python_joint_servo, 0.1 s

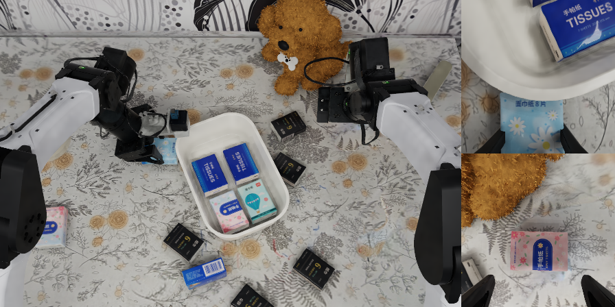R joints 6 125 95 -31 5 6, 527 -258 61, 50 -3 -87, -2 -100 2, 90. L joints -13 136 109 -59 28 75, 441 123 25, -4 -45 -89, -100 0 4, 43. Camera 52 -39 808, 44 2 -90, 2 -100 -1
right.servo_j([0.111, 2.180, 1.652, -0.537, 0.086, 0.111])
right.gripper.move(0.090)
left.servo_j([-0.226, 2.381, 1.905, -1.027, 0.492, 1.312])
left.gripper.move(0.043)

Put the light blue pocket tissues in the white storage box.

right.servo_j([0.100, 2.215, 1.661, -0.474, 0.062, 0.094])
left.servo_j([-0.210, 2.274, 2.114, -1.293, 0.457, 1.176])
left.gripper.move(0.029)
